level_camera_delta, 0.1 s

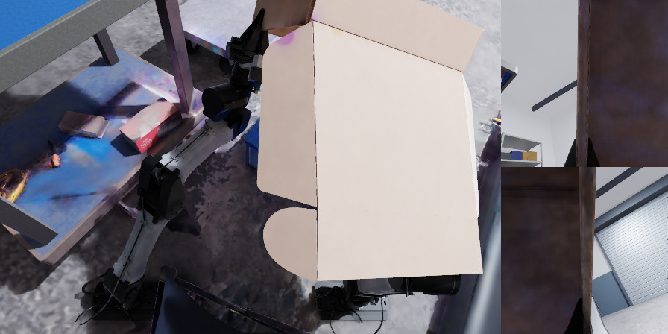R 358 390 484, 23 -75 62, 93 35 8, 5. L 30 334 540, 30 -90 31, 94 34 9, 6. Camera 884, 1 86 51, 100 -1 0

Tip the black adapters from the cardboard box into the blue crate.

R498499496507500498495 L506512500505503502494
